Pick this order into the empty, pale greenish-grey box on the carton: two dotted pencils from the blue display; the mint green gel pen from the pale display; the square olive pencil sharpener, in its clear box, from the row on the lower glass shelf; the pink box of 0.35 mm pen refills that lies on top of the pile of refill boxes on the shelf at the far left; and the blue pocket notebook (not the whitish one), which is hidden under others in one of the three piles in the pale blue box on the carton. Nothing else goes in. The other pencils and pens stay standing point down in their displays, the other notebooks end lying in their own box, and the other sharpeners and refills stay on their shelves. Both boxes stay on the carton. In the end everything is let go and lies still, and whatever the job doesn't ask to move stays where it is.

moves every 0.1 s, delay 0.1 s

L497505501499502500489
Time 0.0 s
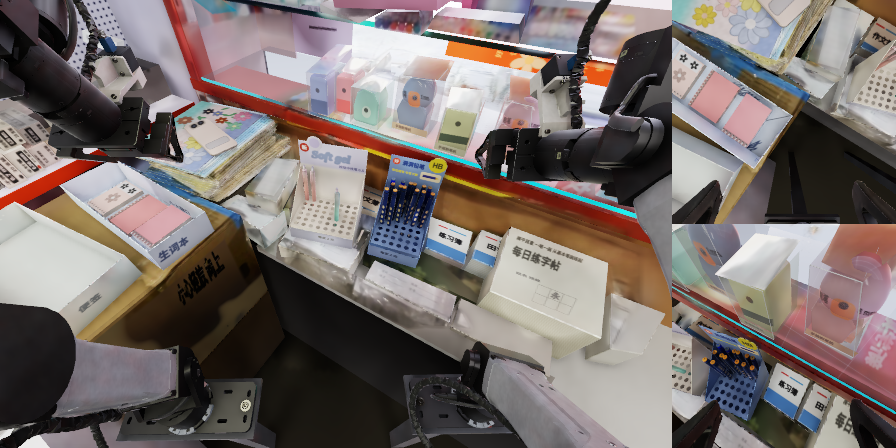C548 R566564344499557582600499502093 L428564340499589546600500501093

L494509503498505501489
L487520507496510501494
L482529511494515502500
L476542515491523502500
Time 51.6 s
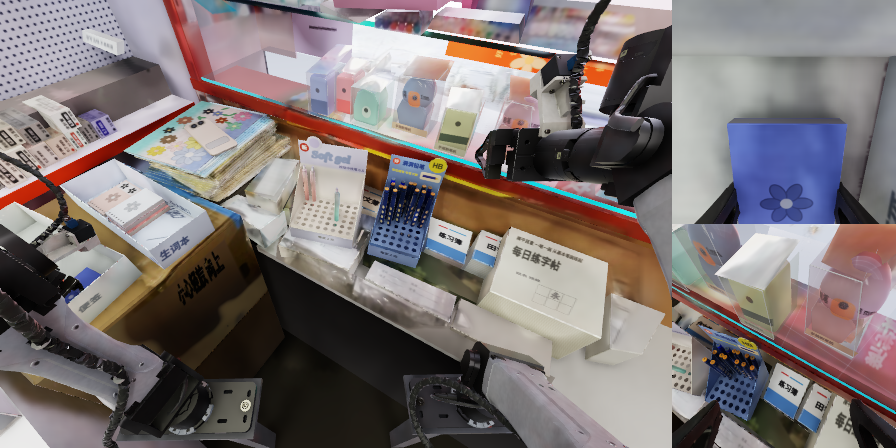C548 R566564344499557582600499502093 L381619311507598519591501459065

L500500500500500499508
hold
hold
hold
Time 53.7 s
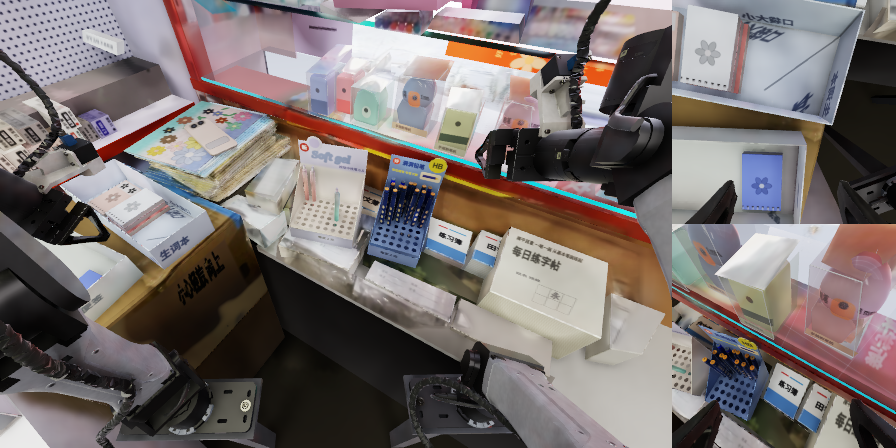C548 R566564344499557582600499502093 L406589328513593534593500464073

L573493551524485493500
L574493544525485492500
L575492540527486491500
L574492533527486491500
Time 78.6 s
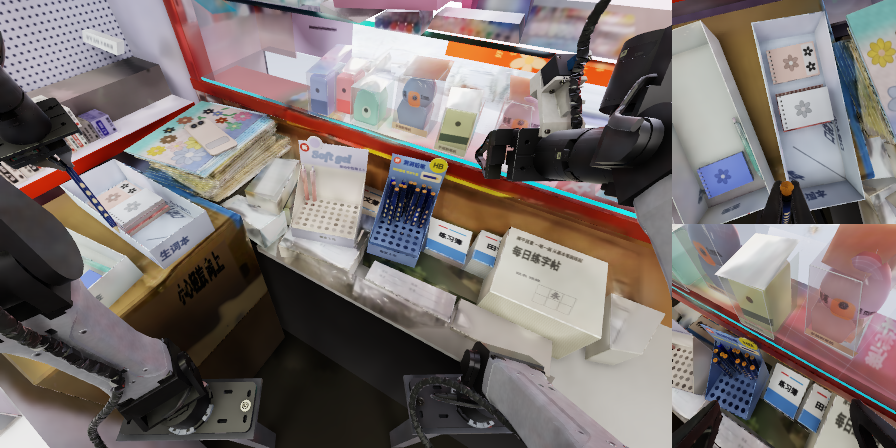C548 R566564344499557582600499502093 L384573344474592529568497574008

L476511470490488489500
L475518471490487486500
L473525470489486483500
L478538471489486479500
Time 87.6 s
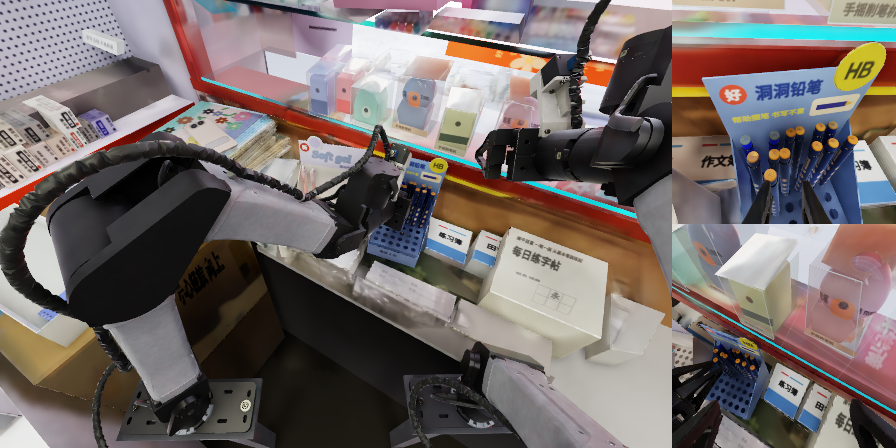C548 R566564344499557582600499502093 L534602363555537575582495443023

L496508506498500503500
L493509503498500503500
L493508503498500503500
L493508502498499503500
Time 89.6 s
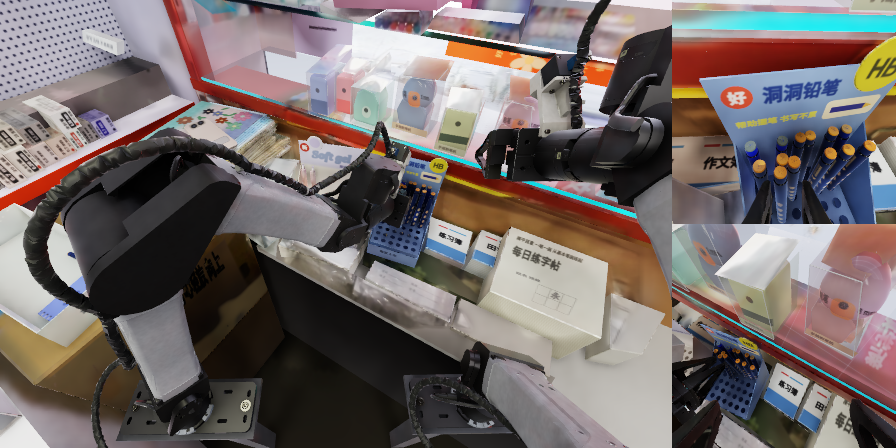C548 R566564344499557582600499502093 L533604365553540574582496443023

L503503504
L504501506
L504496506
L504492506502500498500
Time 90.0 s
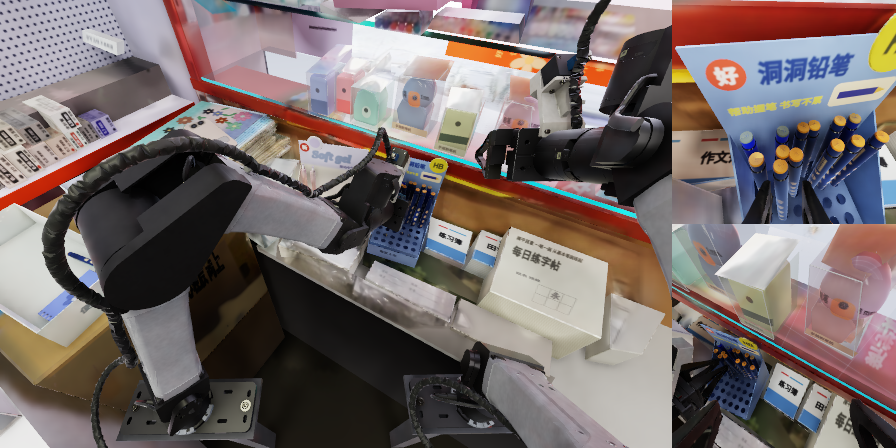C548 R566564344499557582600499502093 L533608365552543573582496443023

L504488506503500497500
L504486506503500497500
L504486506503500497500
L504486506503500497500
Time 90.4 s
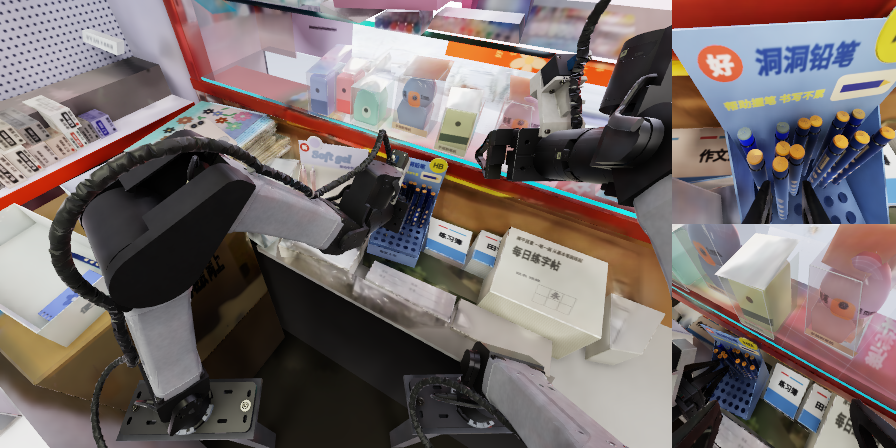C548 R566564344499557582600499502093 L533608365552543573582496443023

L504488505503500497500
L502491503502500498500
L501495502
L500498501
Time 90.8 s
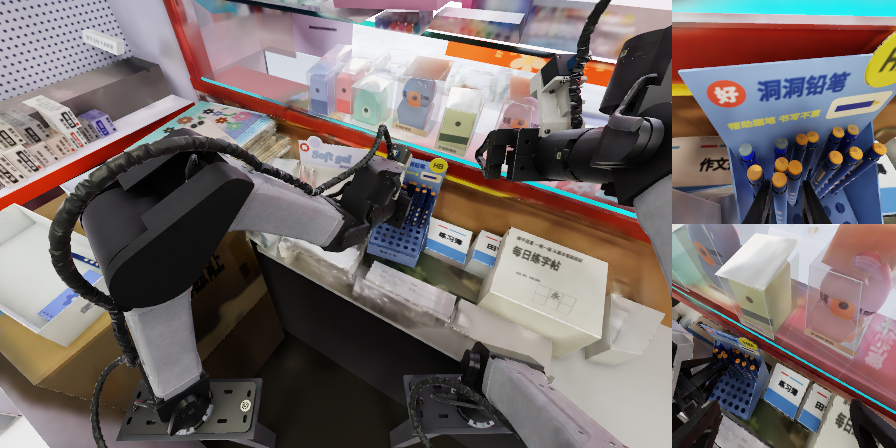C548 R566564344499557582600499502093 L534605366553541574582496443023

hold
hold
hold
L499500501500500500494
L497500502500500500494
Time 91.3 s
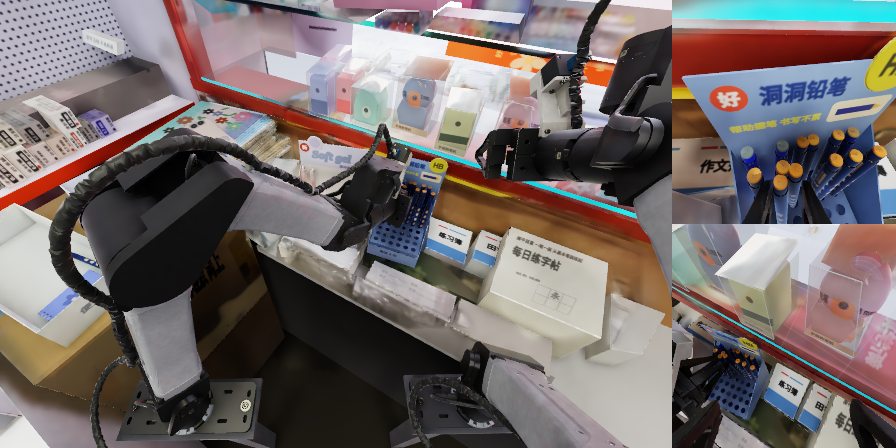C548 R566564344499557582600499502093 L534605366553540574582496443021

L497500501500500500488
L498500501500500500490
L499500499500500500492
L500500499500500500495
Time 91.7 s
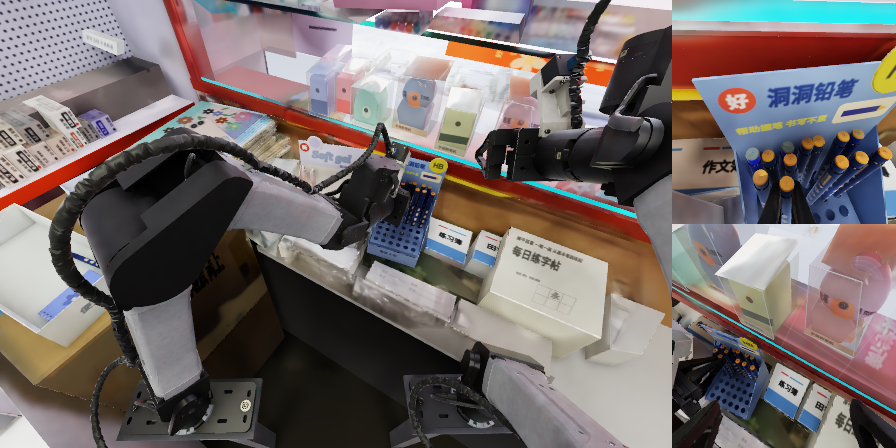C548 R566564344499557582600499502093 L533605367553540575582496443009

L500500499500500500495
L500500499500500500495
L500493500500500500504
L500486501
L501474502
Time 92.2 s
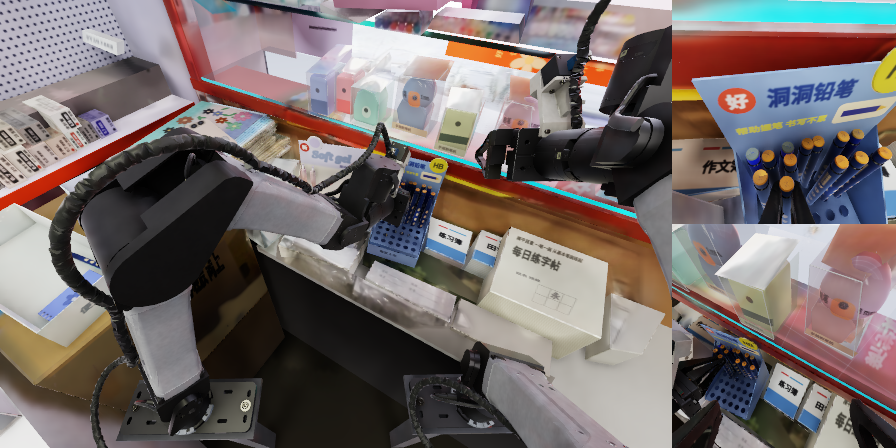C548 R566564344499557582600499502093 L533605367553540574582496443009

L501462503
L499452503
L498448502
L495450497
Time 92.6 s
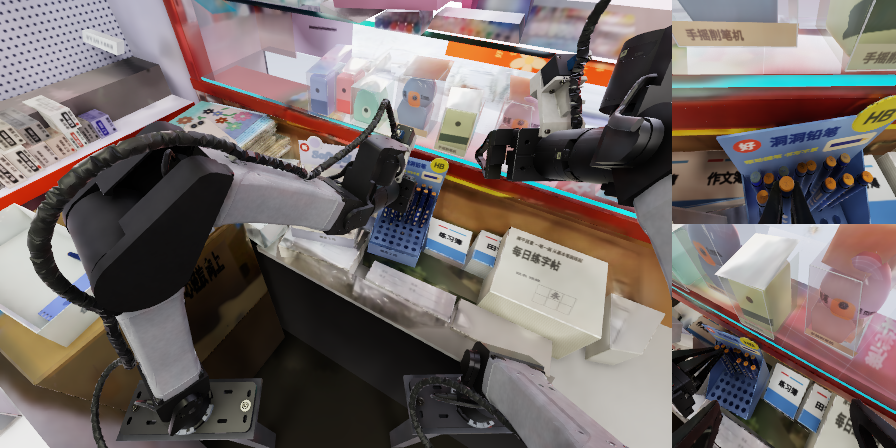C548 R566564344499557582600499502093 L535592369554538575582495443009

L493456493
L488464485497500504500
L484469479497499505500
L474477472497497506500
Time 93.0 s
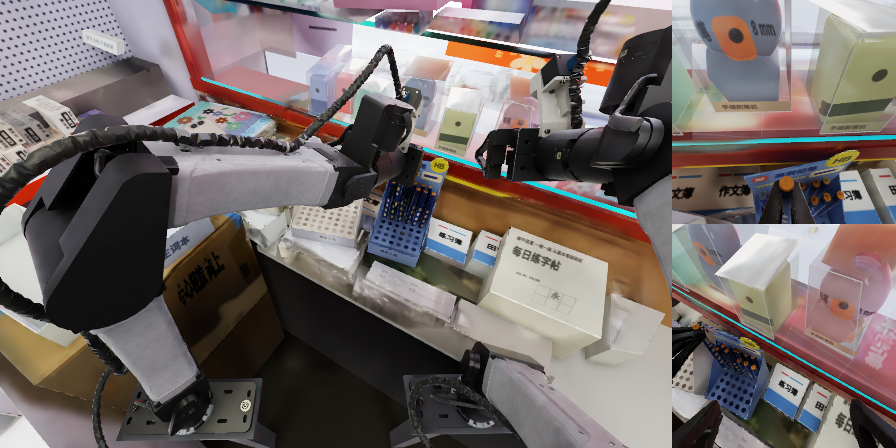C548 R566564344499557582600499502093 L533578368554537575582495443009

L467482468497495506500
L453489472494491506500
L442500476491487507500
L425509485485482507500
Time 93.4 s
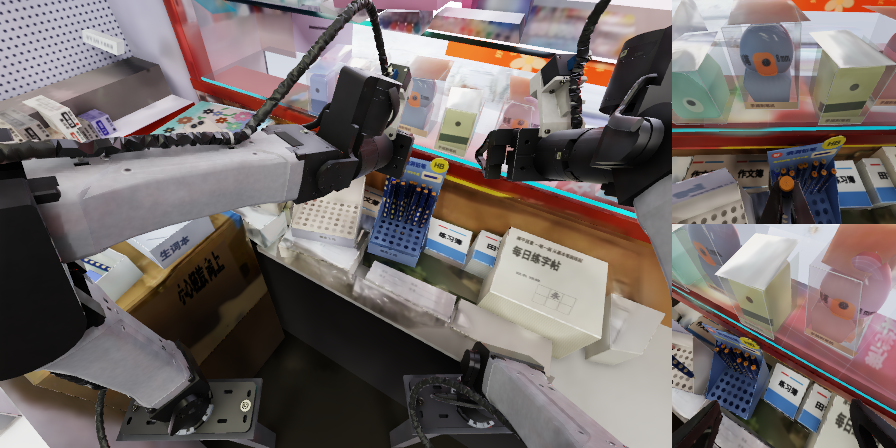C548 R566564344499557582600499502093 L523569360550539578585497447009

L412514490482477506500
L400516494479473506500
L398518491477473506500
L399519488476473505500
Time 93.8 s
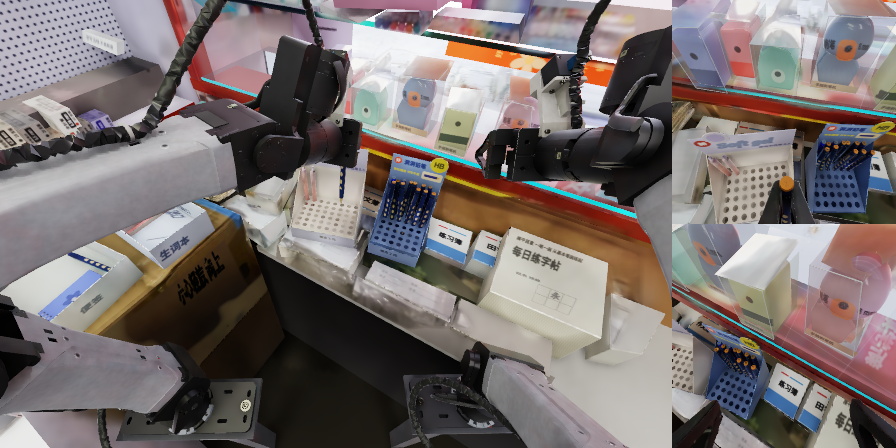C548 R566564344499557582600499502093 L499567360532549581594493466009

L402514486476474504500
L405509483477475502500
L408508480477476501500
L409510476477477500500
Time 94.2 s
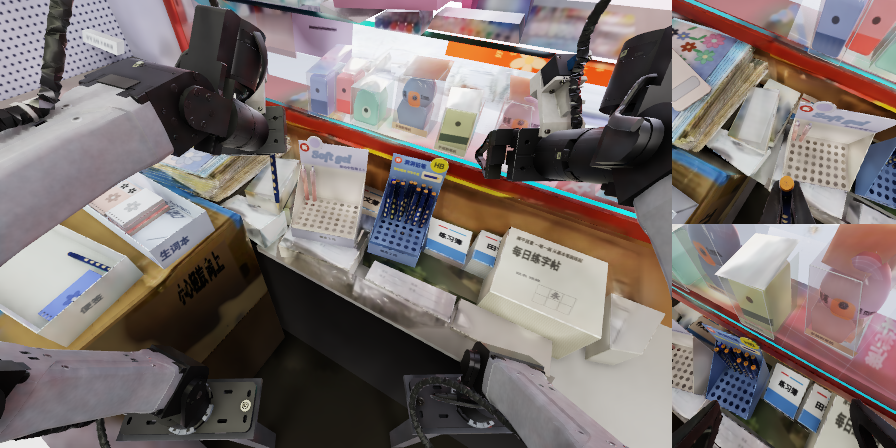C548 R566564344499557582600499502093 L462568361503566575600493502009

L412511473477477499500
L415514471476477497500
L418516470476478496500
L420519467476478494500
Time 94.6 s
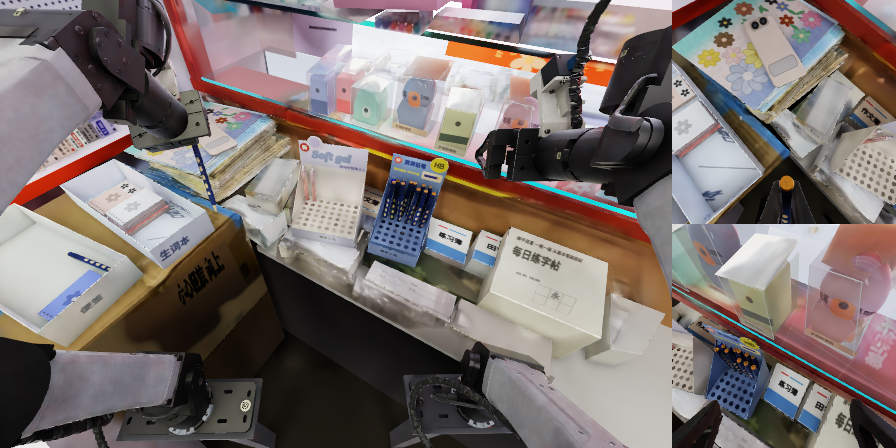C548 R566564344499557582600499502093 L429568357484578561594493534009

L422518464477477492500
L428517462479478490500
L433516462480478489500
L446515464483481489500
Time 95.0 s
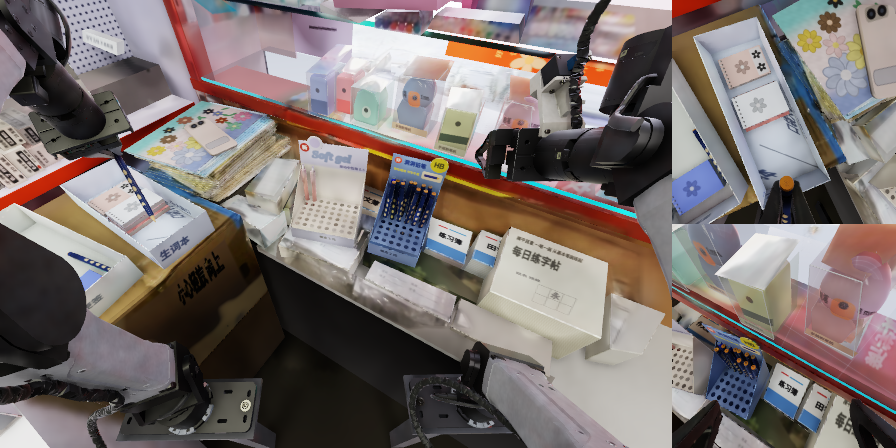C548 R566564344499557582600499502093 L399571349474588541579495561009

L456514466485483489500
L472513471487488490500
L481510475489490491500
L487510479491492491500
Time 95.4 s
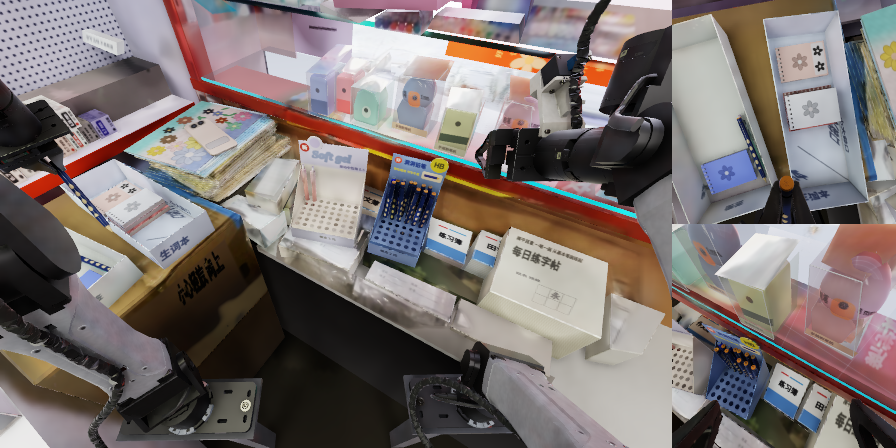C548 R566564344499557582600499502093 L383573343474593528566496575009

L487510479491492491500
L480517477491489489500
L474523475490486486500
L476535476489486483500
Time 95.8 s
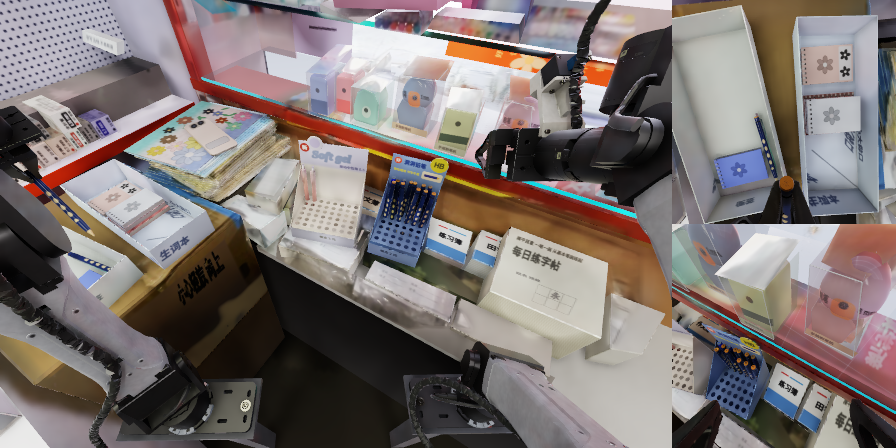C548 R566564344499557582600499502093 L374576338478595521557496582009

L481543479490486480500
L494552485491489477500
L502554490494491477500
L509556494496493477500
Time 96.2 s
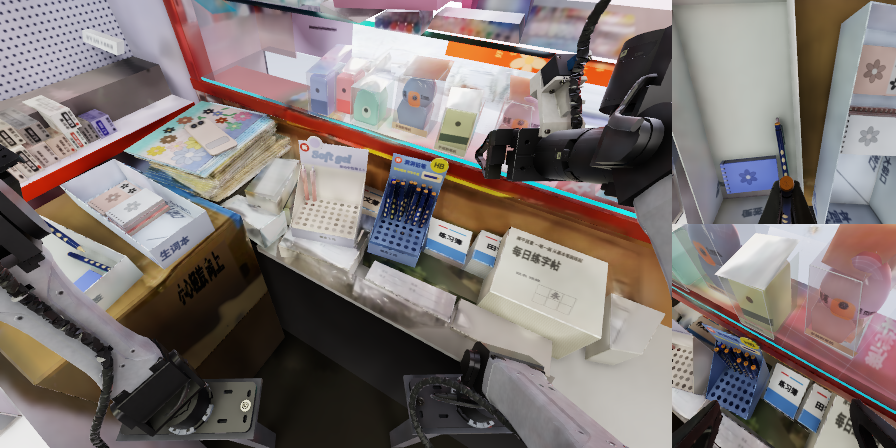C548 R566564344499557582600499502093 L365590335492599512546493589009

L514558496496494477500
L513556498497494478500
L513554499497494478500
L512543498498495482500
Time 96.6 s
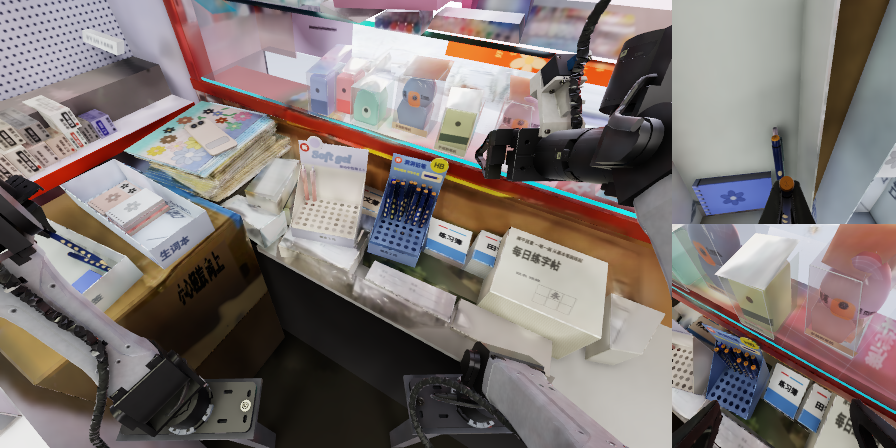C548 R566564344499557582600499502093 L365607335510599511540486591009

L513533497498496484500
L514519496498497488500
L514511495497498491500
L514507493496498492500
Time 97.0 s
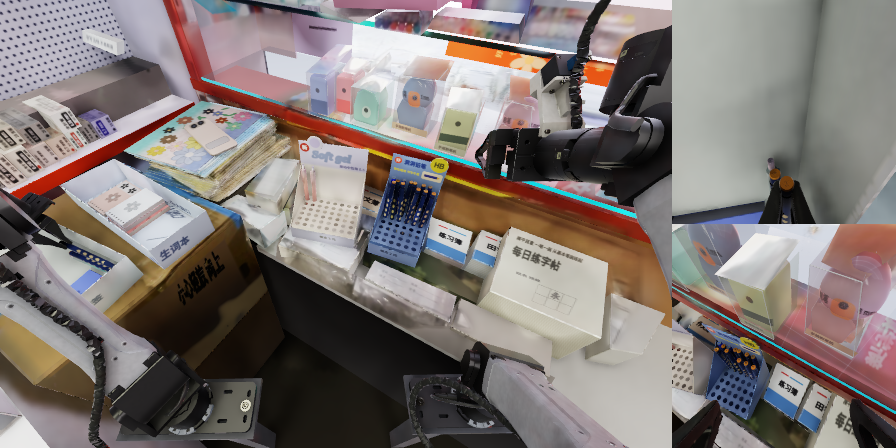C548 R566564344499557582600499502093 L365614336516598512537482591009

L514507492496498492500
L515507491495498492500
L515507491495498492500
L514506492495498493500
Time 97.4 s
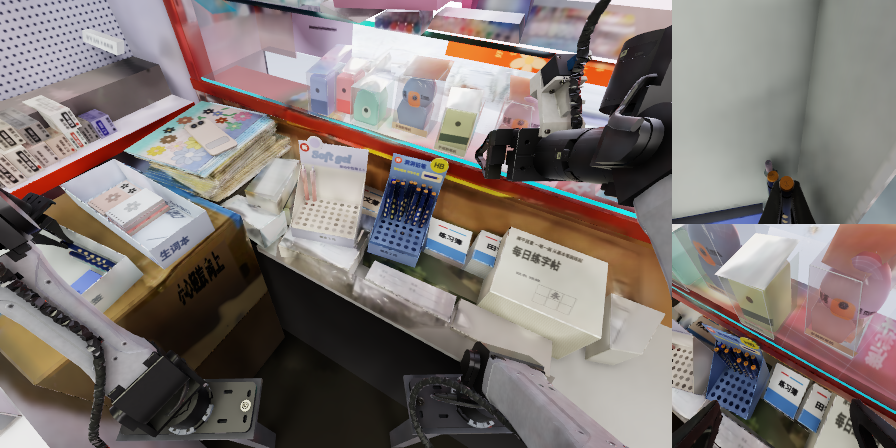C548 R566564344499557582600499502093 L366615336518598512537482591009

L511504493496499494500
L507501495498499496500
L504500498
L502499499
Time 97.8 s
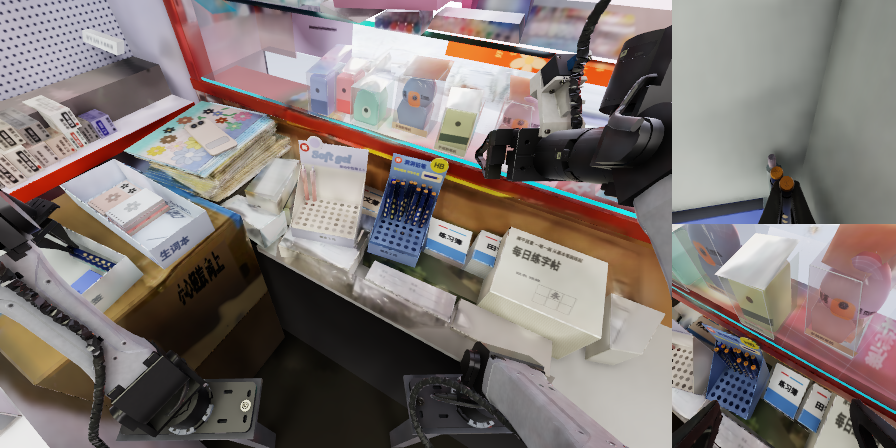C548 R566564344499557582600499502093 L368616334523597510535483592009

hold
hold
hold
L500500500500500501514
L500499500500500501512
